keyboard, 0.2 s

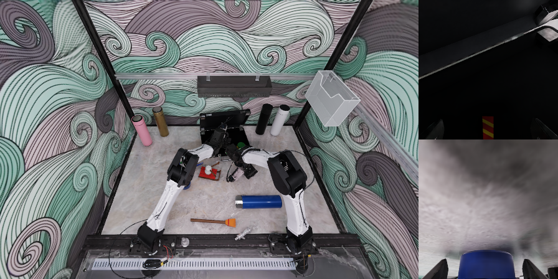R 225 858 501, 43 87 25, -50 0 87, 71. L 86 839 728, 32 53 79, 93 1 -38, 80. Camera 876, 0 76 65, 100 1 0

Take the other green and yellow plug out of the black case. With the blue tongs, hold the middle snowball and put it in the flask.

L> a3 r7 s17 k2 e1 j1
